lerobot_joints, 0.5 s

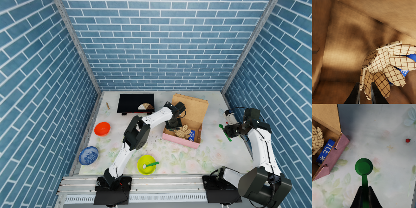R joints -23 64 57 -60 -18 -34, 248 -357 181, 45 12 -88, 25 -97 -1, 11. L joints -46 132 113 -61 10 -52, 315 -73 69, 0 -25 -97, 7 -97 25, 18. Camera -135 77 889, 64 -2 -77, -1 -100 1
{"right_j1.pos": -23.4, "right_j2.pos": 64.2, "right_j3.pos": 57.4, "right_j4.pos": -60.2, "right_j5.pos": -17.6, "right_j6.pos": -34.5, "right_grip.pos": 11, "left_j1.pos": -46.2, "left_j2.pos": 131.8, "left_j3.pos": 113.0, "left_j4.pos": -60.6, "left_j5.pos": 10.0, "left_j6.pos": -51.9, "left_grip.pos": 19}

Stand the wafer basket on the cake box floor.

{"right_j1.pos": -23.4, "right_j2.pos": 64.2, "right_j3.pos": 57.4, "right_j4.pos": -60.2, "right_j5.pos": -17.6, "right_j6.pos": -34.5, "right_grip.pos": 0, "left_j1.pos": -45.2, "left_j2.pos": 130.4, "left_j3.pos": 123.8, "left_j4.pos": -73.5, "left_j5.pos": 9.0, "left_j6.pos": -51.4, "left_grip.pos": 19}
